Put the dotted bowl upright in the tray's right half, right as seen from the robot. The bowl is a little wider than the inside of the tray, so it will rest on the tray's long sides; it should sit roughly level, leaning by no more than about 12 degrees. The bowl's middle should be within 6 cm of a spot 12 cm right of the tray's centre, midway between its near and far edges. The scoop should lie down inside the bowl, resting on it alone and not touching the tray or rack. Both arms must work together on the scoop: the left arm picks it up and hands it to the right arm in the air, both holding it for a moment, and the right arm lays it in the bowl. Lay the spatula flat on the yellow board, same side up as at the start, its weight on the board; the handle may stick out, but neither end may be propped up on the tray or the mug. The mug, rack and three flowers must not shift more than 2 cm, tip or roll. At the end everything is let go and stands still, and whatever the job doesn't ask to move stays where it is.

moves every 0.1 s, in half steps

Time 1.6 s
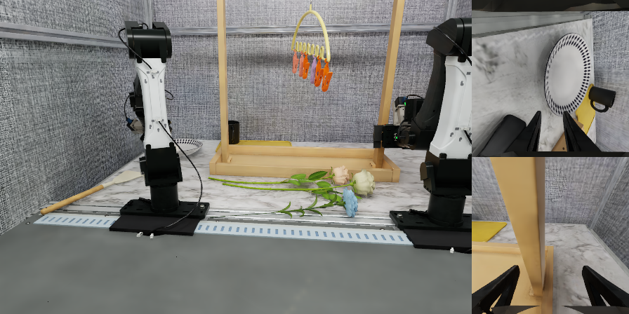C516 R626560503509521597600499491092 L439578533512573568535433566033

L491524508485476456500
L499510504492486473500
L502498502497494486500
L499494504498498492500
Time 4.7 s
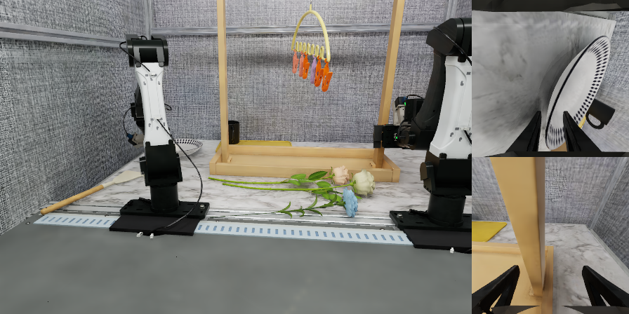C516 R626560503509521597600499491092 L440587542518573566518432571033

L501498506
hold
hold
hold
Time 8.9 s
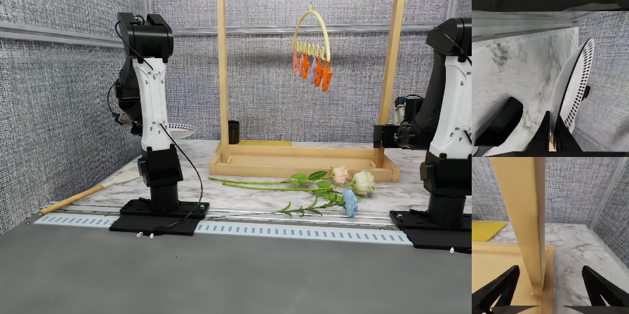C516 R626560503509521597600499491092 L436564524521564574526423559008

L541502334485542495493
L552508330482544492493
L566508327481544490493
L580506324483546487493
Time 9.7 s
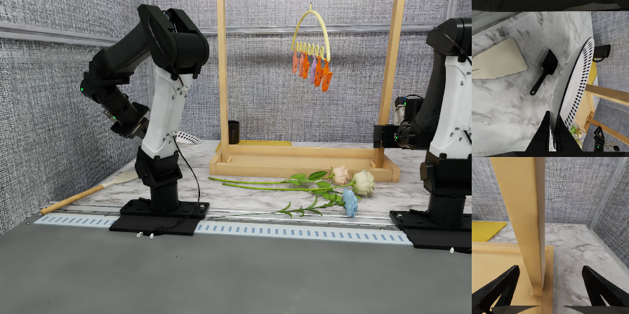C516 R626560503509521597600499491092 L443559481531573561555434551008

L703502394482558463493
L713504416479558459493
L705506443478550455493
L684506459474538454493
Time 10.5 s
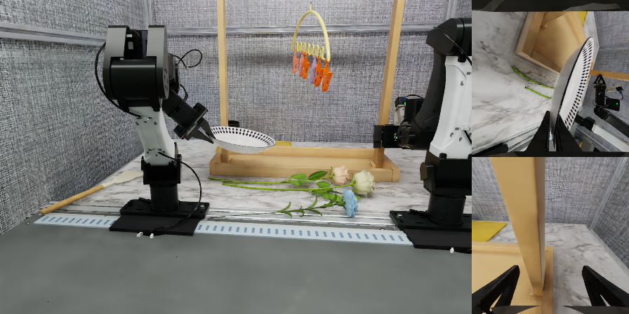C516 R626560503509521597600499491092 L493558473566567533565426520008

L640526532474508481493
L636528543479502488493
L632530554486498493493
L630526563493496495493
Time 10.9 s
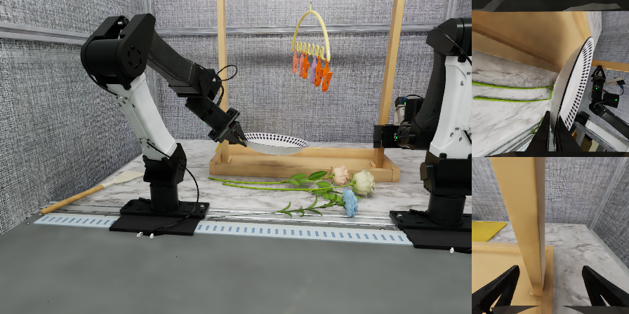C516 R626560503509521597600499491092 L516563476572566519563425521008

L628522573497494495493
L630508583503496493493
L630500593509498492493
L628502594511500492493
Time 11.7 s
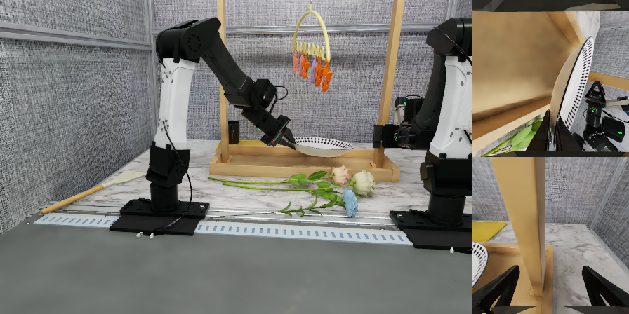C516 R626560503509521597600499491092 L554570499576563516561422517008

L579534553506508499493
L564538542506510499493
L539544522504508501493
L526550507504508501493
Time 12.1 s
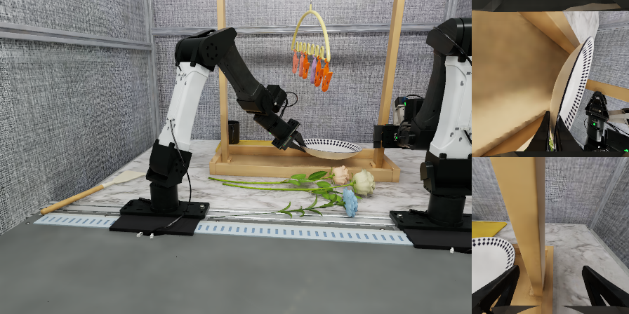C516 R626560503509521597600499491092 L562575506577562516560421514008

L516548497502506500493
L513546495502506500493
L511540494500506500493
L508538488498506502493
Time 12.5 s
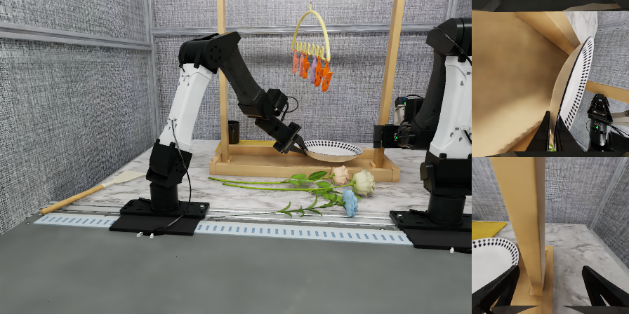C516 R626560503509521597600499491092 L563577507578560517559420512008

L505536485497506505493
L503534483497506505493
L503534483497506505493
L503534483497506505493
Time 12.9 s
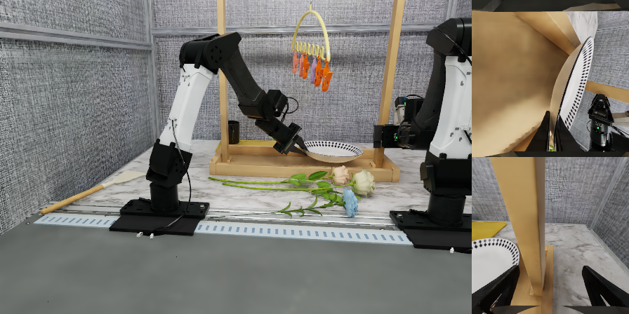C516 R626560503509521597600499491092 L564578507578560517559420511008

L503532485497506505493
L499524488496504503493
L496514493
L496508499
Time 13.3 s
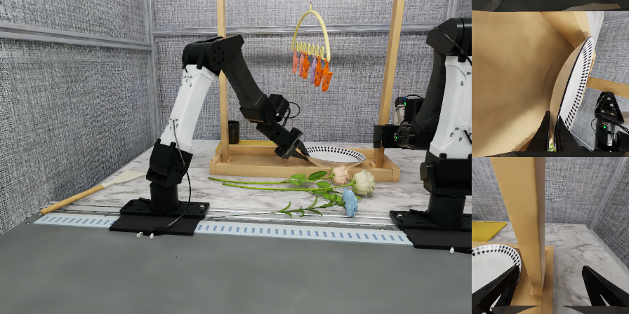C516 R626560503509521597600499491092 L564581505578561513560421510008

L496502503
L497502505
L498502502
L498502502
L500500502498498500514
L500498502498498500506
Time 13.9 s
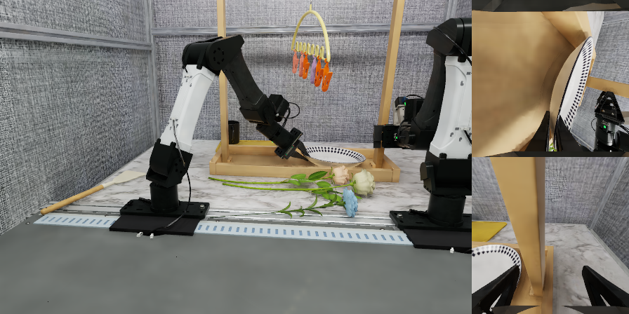C516 R626560503509521597600499491092 L565581505579560513559420509013

L502492502500498500512
L498494500499498504506
L476474495499498504505
L453454491497498507500
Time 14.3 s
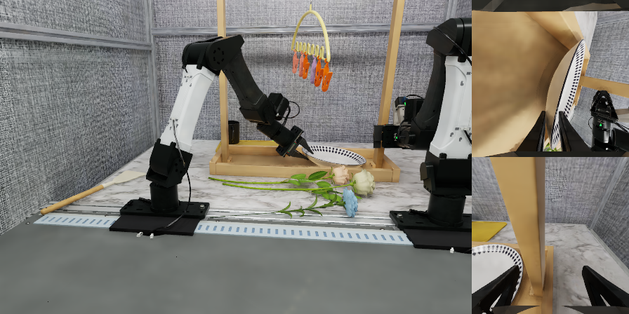C516 R626560503509521597600499491092 L565579505580558514557418508020

L418428478501496512500
L385410469502492520500
L358432448501488533500
L346472428497488544500
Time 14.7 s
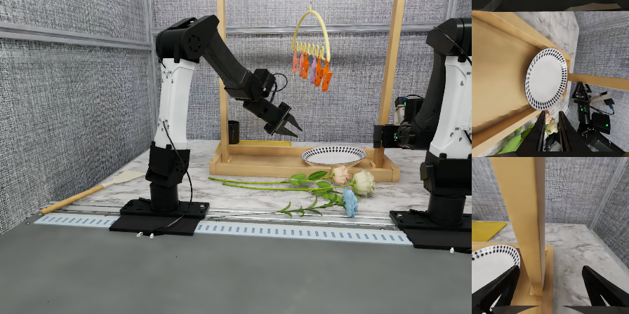C516 R626560503509521597600499491092 L553558504581555522556417502021

L330530411488486558509
L321566405481484565509
L313576408479482568514
L309572409481484567510
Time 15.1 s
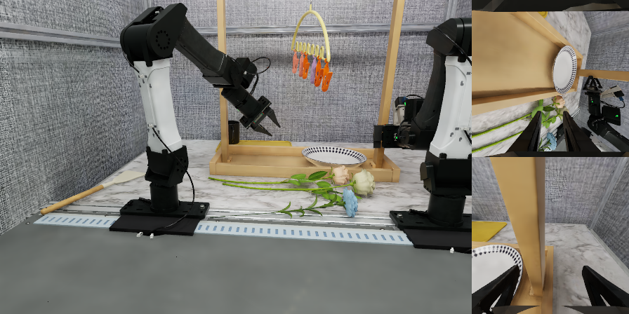C516 R626560503509521597600499491092 L532556494568567528569428506035

L302572425477488568515
L299574436472492569510
L296580455463496569514
L302580462457502568510
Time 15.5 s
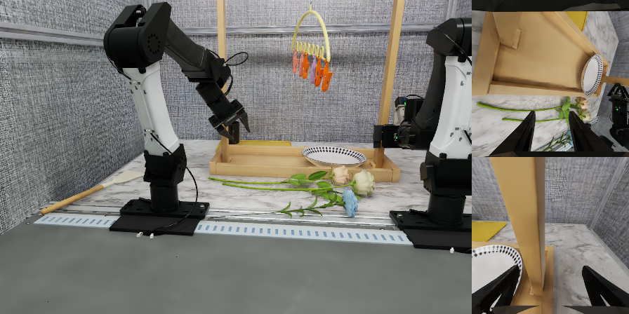C516 R626560503509521597600499491092 L506561493549582530582445515052

L311564476456510562515
L323552486457516556510
L330548489453520551515
L336546485453522547510
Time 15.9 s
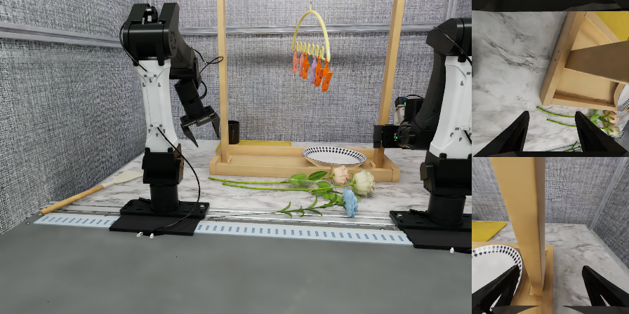C516 R626560503509521597600499491092 L479567502530593522591466521071

L341542484452522545507
L343536484451522541500
L353528482451522539500
L361524480452520537500
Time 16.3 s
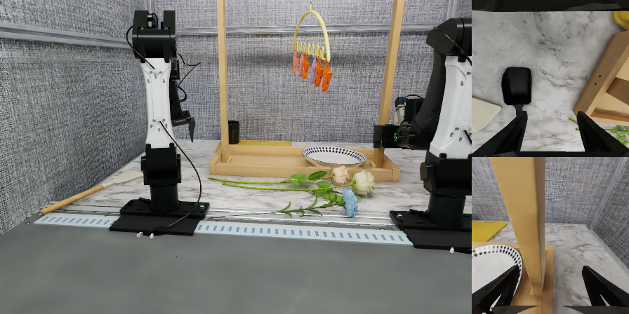C516 R626560503509521597600499491092 L456571512514598512597484519074

L394522463453518528500
L422520449455516522500
L456514436458512515500
L479510429461510508500
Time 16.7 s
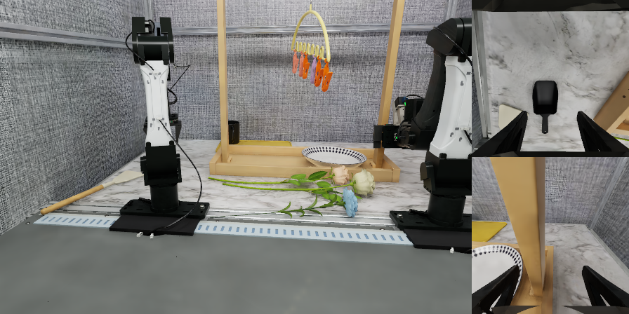C516 R626560503509521597600499491092 L444573517505600508599494515074

L489508429464506505500
L492508430466504505500
L492508432466502503500
L492508434466502503500
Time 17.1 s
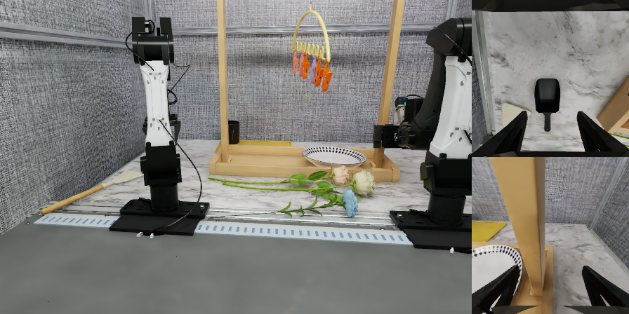C516 R626560503509521597600499491092 L444573515504600505599496514074

L495508438468502503500
L499504445474502501500
L505500454479500498500
L507498464483500497500
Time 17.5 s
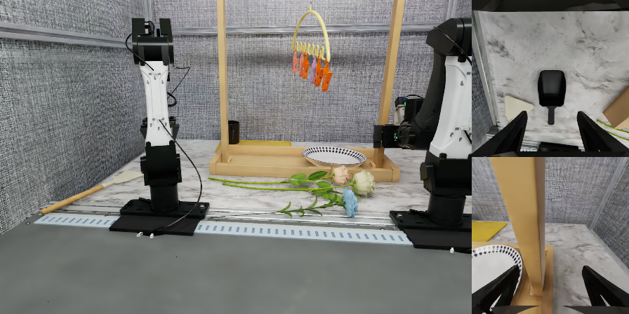C516 R626560503509521597600499491092 L442574510502600496599499513074

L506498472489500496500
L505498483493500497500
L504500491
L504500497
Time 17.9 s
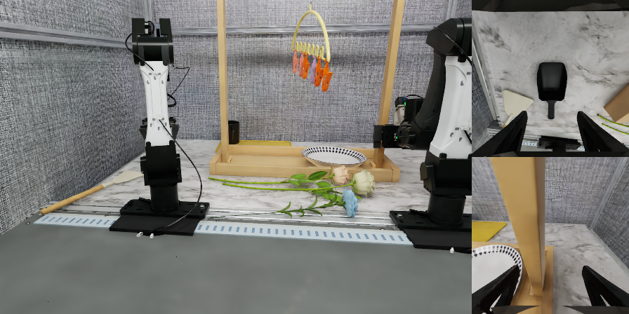C516 R626560503509521597600499491092 L443574507503600492599498513074

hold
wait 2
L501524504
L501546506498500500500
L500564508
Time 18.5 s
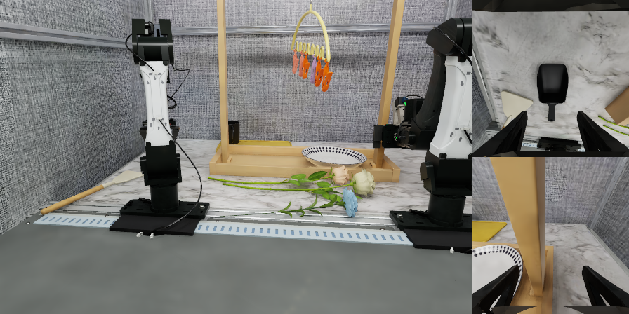C516 R626560503509521597600499491092 L443576507503600491599498513074

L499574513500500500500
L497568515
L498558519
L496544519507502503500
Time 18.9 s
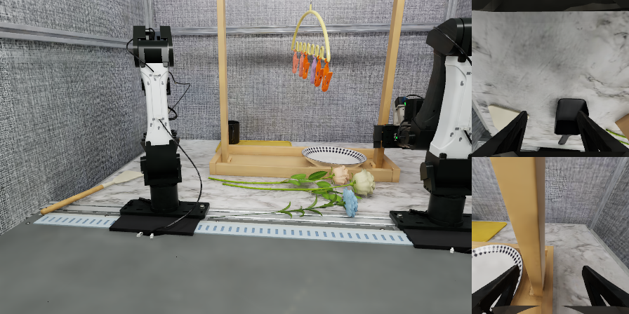C516 R626560503509521597600499491092 L443585508503599490599498513074

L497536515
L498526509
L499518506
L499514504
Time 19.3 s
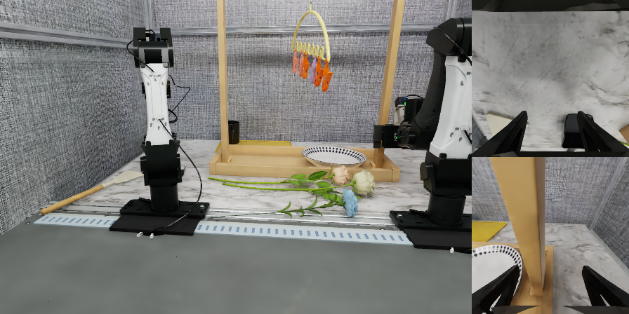C516 R626560503509521597600499491092 L442587509503600493599498513074

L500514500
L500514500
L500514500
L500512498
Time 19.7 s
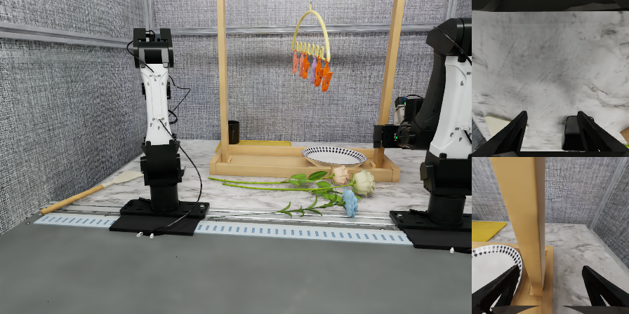C516 R626560503509521597600499491092 L442588510503600493599498513074

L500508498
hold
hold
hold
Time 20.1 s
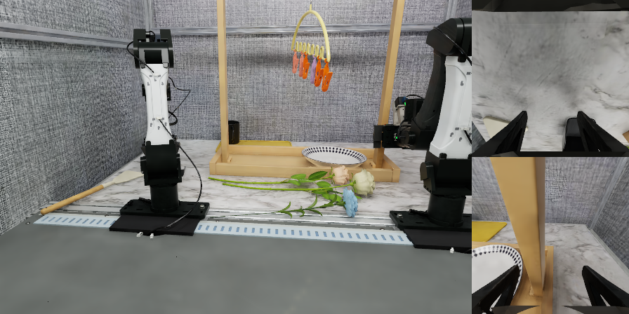C516 R626560503509521597600499491092 L442589510502600492599499512074

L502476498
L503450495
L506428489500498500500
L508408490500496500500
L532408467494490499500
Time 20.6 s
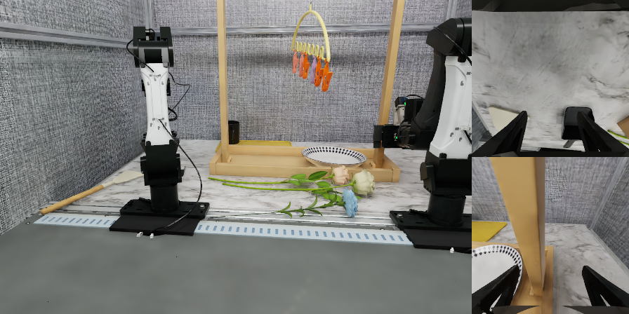C516 R626560503509521597600499491092 L443584508503599489599499513074

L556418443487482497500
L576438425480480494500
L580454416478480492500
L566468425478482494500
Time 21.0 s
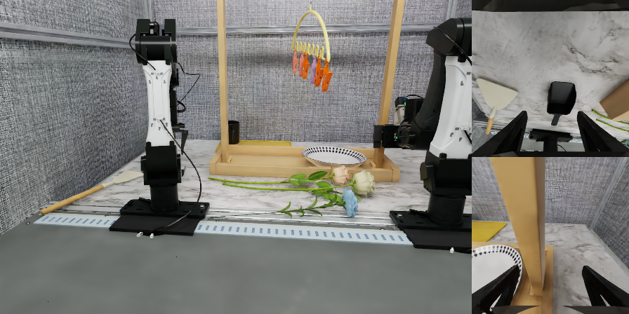C516 R626560503509521597600499491092 L452577499504598481598499517074

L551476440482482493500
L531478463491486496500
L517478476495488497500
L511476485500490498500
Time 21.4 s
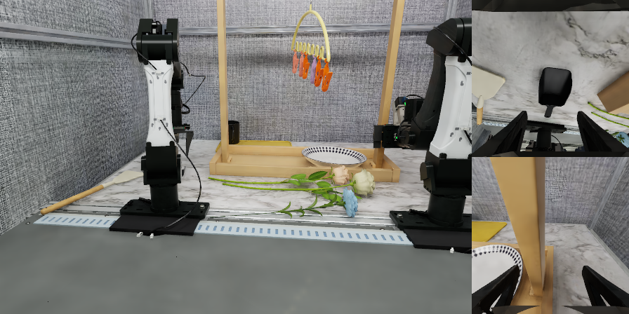C516 R626560503509521597600499491092 L456577494506597475598500522074

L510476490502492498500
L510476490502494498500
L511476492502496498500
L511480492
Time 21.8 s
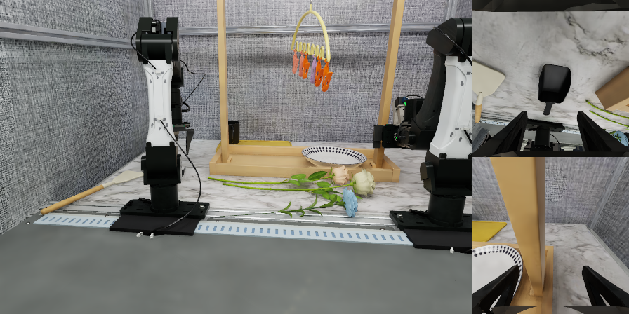C516 R626560503509521597600499491092 L456575493506597476597499523074

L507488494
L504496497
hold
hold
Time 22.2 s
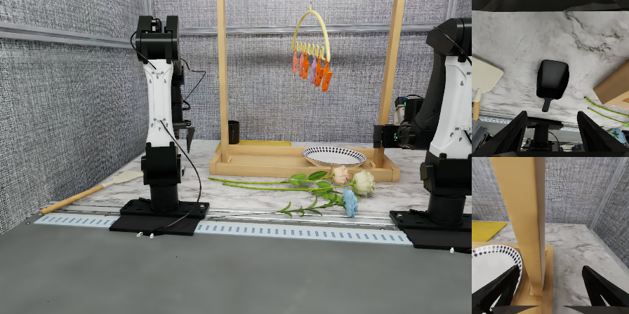C516 R626560503509521597600499491092 L457574493507597475597499524074

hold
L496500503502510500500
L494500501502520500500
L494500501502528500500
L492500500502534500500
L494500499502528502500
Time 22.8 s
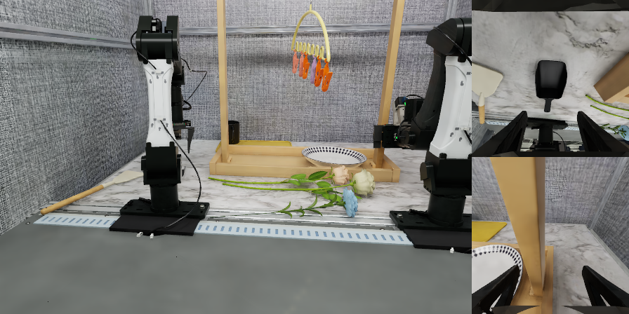C516 R626560503509521597600499491092 L457574492507597475599497515074

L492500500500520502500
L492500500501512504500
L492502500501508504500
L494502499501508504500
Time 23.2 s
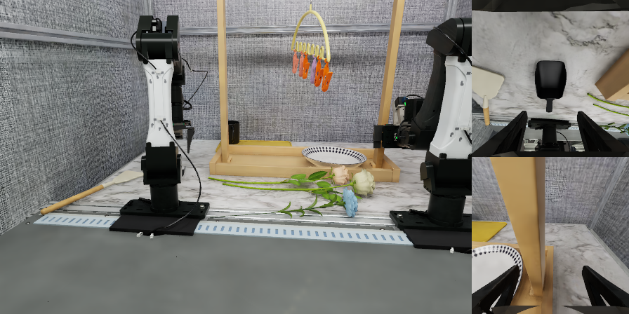C516 R626560503509521597600499491092 L457574492506597475599497511074

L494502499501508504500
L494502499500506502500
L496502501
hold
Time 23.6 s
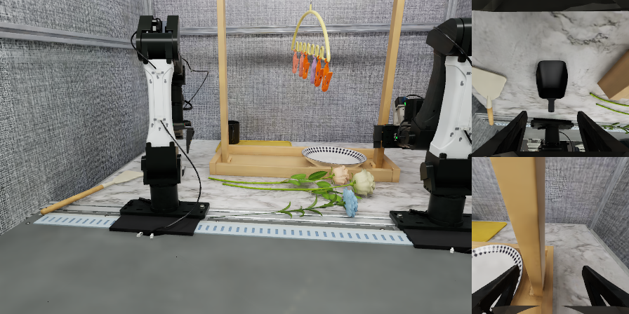C516 R626560503509521597600499491092 L457574492504597475600498508074

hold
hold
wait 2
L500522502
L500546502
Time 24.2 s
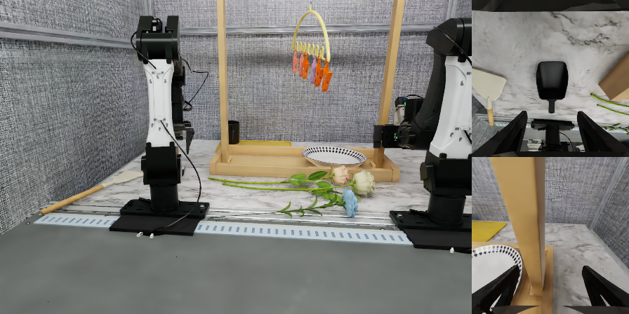C516 R626560503509521597600499491092 L457575492504597475600498507074

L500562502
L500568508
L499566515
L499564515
